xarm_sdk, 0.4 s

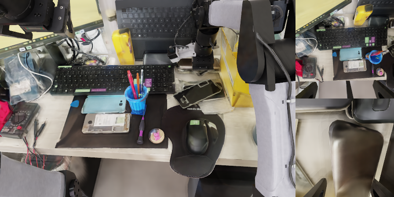R 502 -109 27, 27 -2 -96, 96 3 27, 68. L 278 252 303, 47 -1 -88, 0 -100 2, 92. Camera -80 1 530, 64 10 -77, 9 -99 -5
right.set_servo_cartesian([502.1, -109.4, 27.3, 164.5, 1.3, 91.3])
right.set_gripper_position(630)
left.set_servo_cartesian([278.3, 252.4, 302.8, 179.0, -28.1, 0.7])
left.set_gripper_position(848)

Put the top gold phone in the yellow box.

right.set_servo_cartesian([494.6, -106.8, 33.9, 167.8, 0.6, 91.8])
right.set_gripper_position(556)
left.set_servo_cartesian([278.2, 252.4, 302.9, 178.9, -28.1, 0.7])
left.set_gripper_position(850)
